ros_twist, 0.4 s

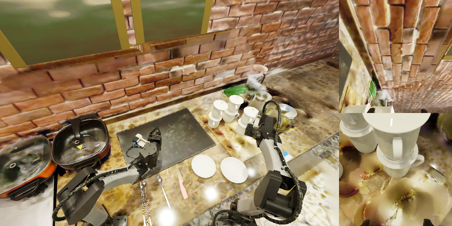R 388 -482 226, 70 -31 -65, -40 -91 -1, 47. L 373 59 253, 99 -16 -2, 2 -1 100, 41. Camera -109 25 900, 69 -4 -72, -4 -100 1

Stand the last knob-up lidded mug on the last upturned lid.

right_twist: {linear: {x: 0.000, y: 0.000, z: 0.002}, angular: {x: 0.00, y: 0.01, z: 0.00}}
right_gripper: {position: 0.047}
left_twist: {linear: {x: 0.000, y: 0.000, z: 0.000}, angular: {x: 0.00, y: 0.00, z: 0.00}}
left_gripper: {position: 0.041}
